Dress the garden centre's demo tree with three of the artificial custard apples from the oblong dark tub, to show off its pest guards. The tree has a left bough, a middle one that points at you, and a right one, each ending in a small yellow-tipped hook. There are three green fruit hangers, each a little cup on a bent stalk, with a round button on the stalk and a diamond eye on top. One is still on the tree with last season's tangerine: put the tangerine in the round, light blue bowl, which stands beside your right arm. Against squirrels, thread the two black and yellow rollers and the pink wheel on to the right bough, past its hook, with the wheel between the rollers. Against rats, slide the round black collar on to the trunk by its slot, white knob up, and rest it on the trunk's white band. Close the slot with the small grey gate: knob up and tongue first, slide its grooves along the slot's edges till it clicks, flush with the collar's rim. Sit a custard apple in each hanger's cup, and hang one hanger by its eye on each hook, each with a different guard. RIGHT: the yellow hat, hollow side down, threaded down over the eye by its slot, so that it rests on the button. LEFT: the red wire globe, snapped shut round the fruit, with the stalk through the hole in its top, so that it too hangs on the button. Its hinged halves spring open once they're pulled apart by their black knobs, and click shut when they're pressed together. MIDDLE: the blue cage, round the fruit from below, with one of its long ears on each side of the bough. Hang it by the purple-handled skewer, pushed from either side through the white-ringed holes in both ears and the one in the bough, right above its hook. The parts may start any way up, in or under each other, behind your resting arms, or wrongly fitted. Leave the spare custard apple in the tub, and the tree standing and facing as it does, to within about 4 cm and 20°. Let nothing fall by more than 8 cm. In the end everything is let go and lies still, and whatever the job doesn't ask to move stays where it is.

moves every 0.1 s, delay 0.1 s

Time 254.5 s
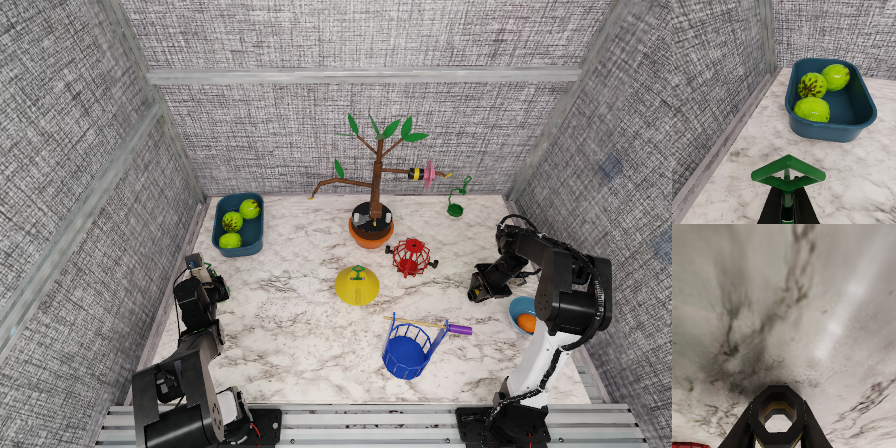C550 R601721363474596494519499402031 L410691369474532591596499527007

L500503499
L500503499
L500503499
L500503499
L500503499
L500503499
L500503499
L501503499
L501502499
L501502499
L500502499
L500502499
L500502499
L501502499
L501502499
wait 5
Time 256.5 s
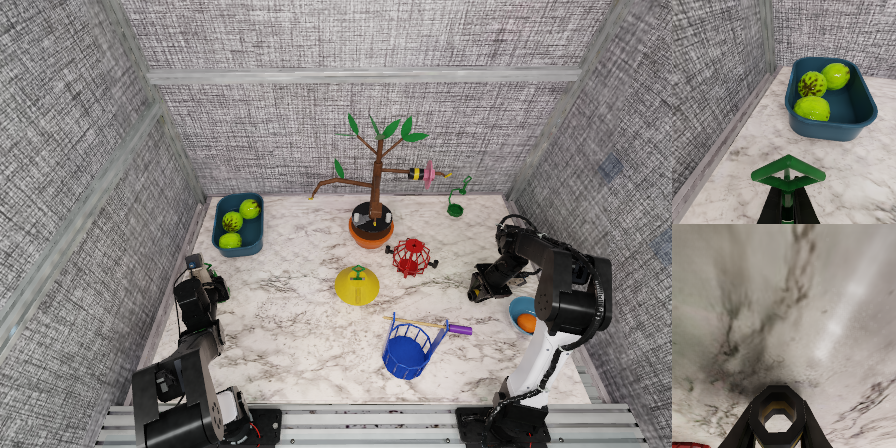C550 R601721363474596494519499402031 L410692369474533591596499527007

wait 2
R500486500 L500486500
R500472499 L500473500
R500458501501501500490 L507460503500503500494
R501445504504501500490 L514451508500506500494
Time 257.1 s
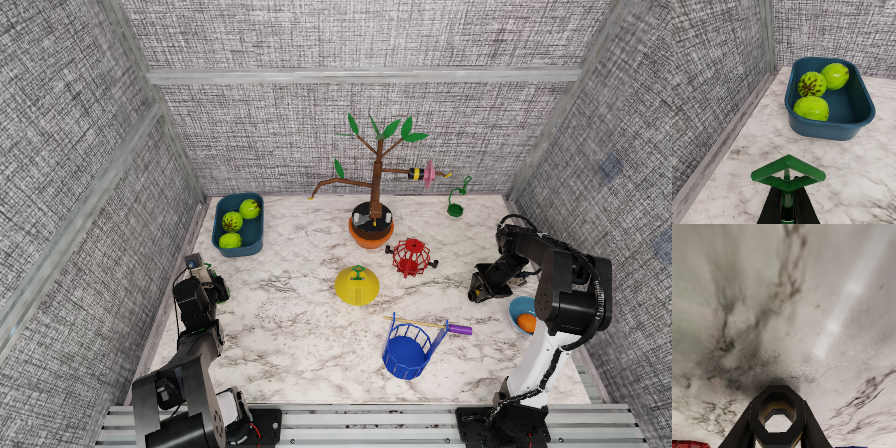C550 R600719362474596492519497402031 L411686369474531591596499527007

R501442512509502500490 L527464512498511499494
R501444517513503500490 L536481514496514499494
R501450521515504501490 L542492515495516499494
R501463515511503501490 L530495510496512499494
